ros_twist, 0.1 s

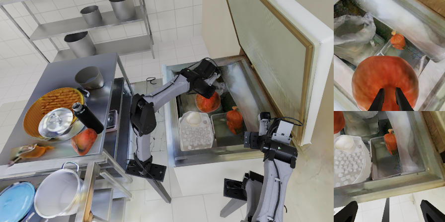R 193 -253 529, 63 8 -77, 12 -99 0, 92. L 396 -26 562, 46 -31 -83, -54 -84 1, 18. Camera -220 -49 1243, 55 25 -80, 24 -96 -14

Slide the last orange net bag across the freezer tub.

right_twist: {linear: {x: 0.000, y: 0.000, z: 0.000}, angular: {x: 0.00, y: 0.00, z: 0.00}}
right_gripper: {position: 0.092}
left_twist: {linear: {x: -0.038, y: 0.103, z: 0.056}, angular: {x: 0.02, y: 0.01, z: 0.15}}
left_gripper: {position: 0.000}
